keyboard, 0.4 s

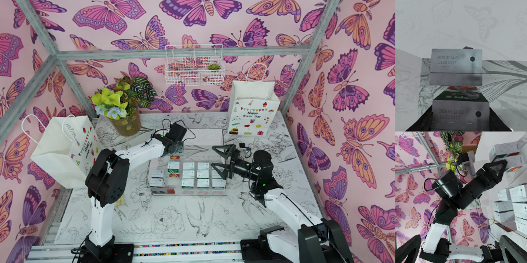R 61 685 421, -87 9 48, 0 98 -17, 92. L -122 845 567, -2 85 53, 100 3 -1, 50. Camera 919, -1 78 62, 100 1 0

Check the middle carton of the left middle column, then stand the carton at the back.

L> r1 x10
